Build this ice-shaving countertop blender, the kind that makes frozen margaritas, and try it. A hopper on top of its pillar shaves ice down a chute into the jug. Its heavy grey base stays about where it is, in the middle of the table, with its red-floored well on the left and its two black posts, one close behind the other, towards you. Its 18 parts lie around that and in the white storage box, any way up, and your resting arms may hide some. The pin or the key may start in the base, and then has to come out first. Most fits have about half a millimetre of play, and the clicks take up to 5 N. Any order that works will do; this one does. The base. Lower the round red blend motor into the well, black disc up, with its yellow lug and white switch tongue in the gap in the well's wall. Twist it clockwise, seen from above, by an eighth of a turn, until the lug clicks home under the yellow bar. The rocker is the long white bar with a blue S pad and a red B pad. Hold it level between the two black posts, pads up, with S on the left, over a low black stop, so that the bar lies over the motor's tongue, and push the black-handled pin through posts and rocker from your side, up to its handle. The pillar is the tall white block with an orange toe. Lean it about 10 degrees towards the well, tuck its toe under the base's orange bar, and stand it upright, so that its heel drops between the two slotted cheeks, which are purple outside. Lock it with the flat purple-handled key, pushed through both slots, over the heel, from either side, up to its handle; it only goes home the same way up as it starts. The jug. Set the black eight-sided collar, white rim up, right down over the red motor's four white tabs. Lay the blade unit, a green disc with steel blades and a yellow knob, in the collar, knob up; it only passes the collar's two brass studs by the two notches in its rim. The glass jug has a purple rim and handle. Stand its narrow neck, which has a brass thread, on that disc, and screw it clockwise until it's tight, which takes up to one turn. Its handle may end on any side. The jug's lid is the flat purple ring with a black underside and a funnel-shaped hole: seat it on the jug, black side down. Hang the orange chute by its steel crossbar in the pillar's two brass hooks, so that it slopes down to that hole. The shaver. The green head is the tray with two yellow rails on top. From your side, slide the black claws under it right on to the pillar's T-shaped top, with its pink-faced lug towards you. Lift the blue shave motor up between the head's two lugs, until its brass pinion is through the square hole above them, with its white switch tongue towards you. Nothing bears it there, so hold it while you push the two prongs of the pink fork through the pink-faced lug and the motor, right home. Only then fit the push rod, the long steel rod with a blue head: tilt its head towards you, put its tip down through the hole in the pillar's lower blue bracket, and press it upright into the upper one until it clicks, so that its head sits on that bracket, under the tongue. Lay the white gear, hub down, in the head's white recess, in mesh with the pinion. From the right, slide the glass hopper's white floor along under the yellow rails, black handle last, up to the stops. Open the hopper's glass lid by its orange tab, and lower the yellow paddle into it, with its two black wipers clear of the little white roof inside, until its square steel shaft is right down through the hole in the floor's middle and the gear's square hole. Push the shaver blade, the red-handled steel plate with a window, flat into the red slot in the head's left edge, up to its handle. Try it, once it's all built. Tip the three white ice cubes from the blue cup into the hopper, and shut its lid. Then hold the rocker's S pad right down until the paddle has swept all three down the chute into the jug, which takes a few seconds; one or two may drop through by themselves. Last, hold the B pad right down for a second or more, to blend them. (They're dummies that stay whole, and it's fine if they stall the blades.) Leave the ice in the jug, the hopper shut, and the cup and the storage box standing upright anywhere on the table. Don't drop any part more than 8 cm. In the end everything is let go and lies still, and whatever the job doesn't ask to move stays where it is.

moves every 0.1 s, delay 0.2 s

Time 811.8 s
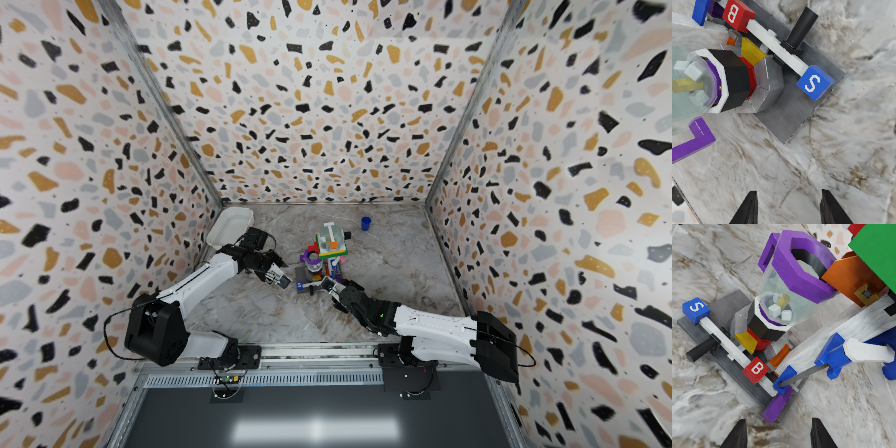C551 R504692338456549575559453566039 L453698355544586524443548433039

hold
hold
hold
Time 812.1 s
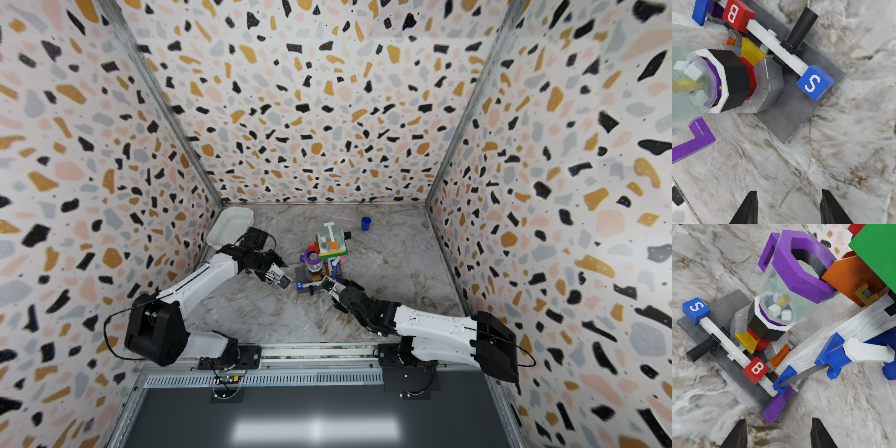C551 R504692338456549575559453566039 L453698355544586524443548433039

done
